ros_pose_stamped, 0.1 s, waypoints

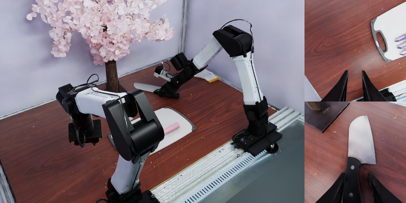R 473 -203 14, 58 32 -75, 47 -88 0, 52. L 255 298 120, 29 -15 -95, -43 -90 1, 31. Camera -429 535 788, 65 -48 -58, -60 -80 0
right_pose: {position: {x: 0.4726, y: -0.2032, z: 0.0136}, orientation: {x: -0.907, y: -0.227, z: -0.342, w: 0.088}}
right_gripper: {position: 0.0517}
left_pose: {position: {x: 0.2546, y: 0.2976, z: 0.1196}, orientation: {x: 0.963, y: -0.216, z: 0.158, w: 0.041}}
left_gripper: {position: 0.0312}

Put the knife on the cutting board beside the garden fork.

right_pose: {position: {x: 0.4713, y: -0.2011, z: 0.0127}, orientation: {x: -0.909, y: -0.226, z: -0.338, w: 0.086}}
right_gripper: {position: 0.0093}
left_pose: {position: {x: 0.2545, y: 0.2976, z: 0.1199}, orientation: {x: 0.963, y: -0.214, z: 0.159, w: 0.037}}
left_gripper: {position: 0.0320}
